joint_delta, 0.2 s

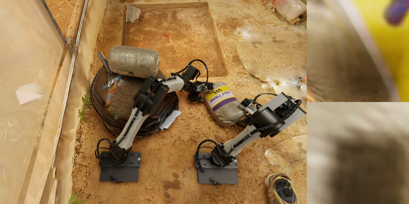R joints -56 107 62 -64 -32 -110, 208 -383 42, 28 53 -80, 76 -63 -15, 71. L joints -41 136 97 -18 34 46, 358 -204 20, -3 -72 -69, -99 10 -6, 64. Camera -195 48 957, 48 3 -88, 2 -100 -2

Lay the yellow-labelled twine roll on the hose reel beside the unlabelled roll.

R505449454460402507499 L491453489463535535499
